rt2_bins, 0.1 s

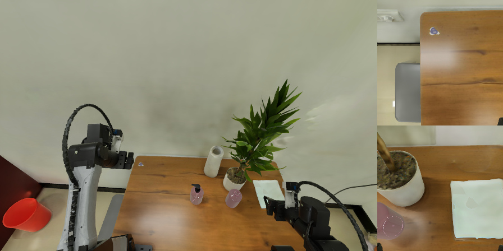R 193 -298 214, 77 6 -64, 3 -100 -5, 89. L 276 355 303, 45 0 -89, 1 -100 1, 93. Camera -57 74 890, 69 1 -72, 5 -100 3

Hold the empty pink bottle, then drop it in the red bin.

0 127 130 126 129 124 122 14 128 128 128 128 128 128 0
